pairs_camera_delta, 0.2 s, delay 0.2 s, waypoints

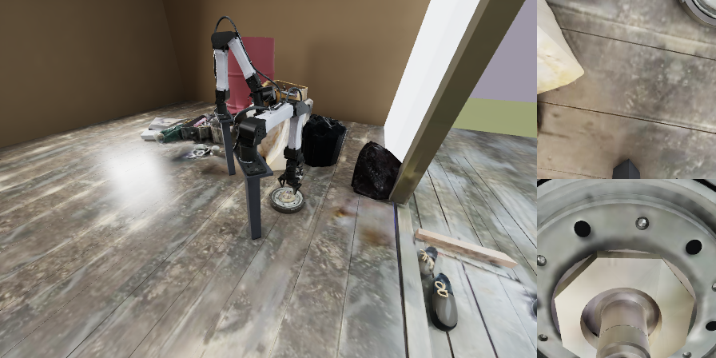R 122 62 1114, -2 83 56, 70 41 -58, 91. L -29 -327 1139, 20 83 52, -26 56 -79, 40. Camera 789, 0 -82 -58

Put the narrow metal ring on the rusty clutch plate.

R: position x=-50 y=-30 z=-9 rotation rx=+0.9 ry=-11.4 rz=-8.6 grip=+1 | L: position x=+1 y=-1 z=-1 rotation rx=-0.2 ry=-0.5 rz=+0.0 grip=+1
